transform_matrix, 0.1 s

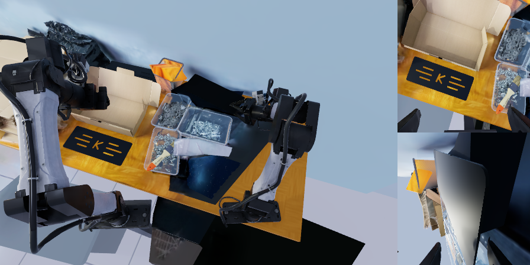R 406 -209 55, 48 78 -39, -20 -34 -92, 47. L 275 266 292, 44 -2 -90, -1 -100 2, 92. Camera -132 -41 827, 49 -2 -87, -3 -100 0
right matrix: 0.855 -0.197 0.479 0.406 -0.518 -0.340 0.784 -0.209 0.009 -0.919 -0.393 0.055; gripper: 0.047
left matrix: 0.897 -0.009 0.443 0.275 0.001 -1.000 -0.022 0.266 0.443 0.020 -0.896 0.292; gripper: 0.092

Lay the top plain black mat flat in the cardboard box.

right matrix: 0.858 -0.208 0.471 0.405 -0.514 -0.327 0.793 -0.205 -0.011 -0.922 -0.388 0.054; gripper: 0.046
left matrix: 0.896 -0.009 0.443 0.275 0.000 -1.000 -0.022 0.266 0.443 0.020 -0.896 0.292
